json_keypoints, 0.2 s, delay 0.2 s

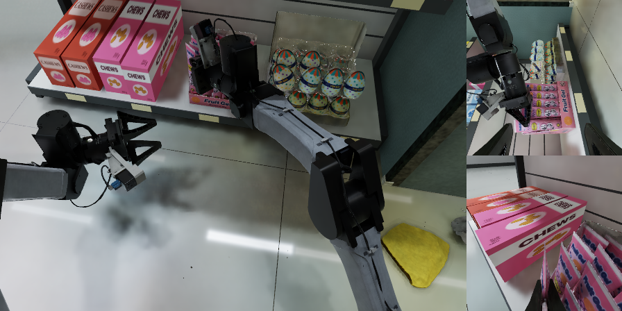R 620 36 138, 77 58 -25, 60 -80 0, 7. L 439 123 84, 31 -95 -3, -2 3 -100, 76. Camera 9 -17 641, 56 -5 -83, -3 -100 4
{"right": {"points": [526.8, -33.3, 168.2, 611.6, 47.1, 137.6, 627.6, 25.8, 137.6]}, "left": {"points": [401.5, 237.3, 87.6, 438.4, 124.9, 35.7, 439.9, 122.0, 131.4]}}

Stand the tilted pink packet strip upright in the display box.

{"right": {"points": [527.8, -36.6, 156.9, 612.2, 43.1, 124.0, 627.8, 22.3, 123.9]}, "left": {"points": [401.7, 237.3, 87.4, 438.6, 124.8, 35.5, 440.0, 122.0, 131.3]}}
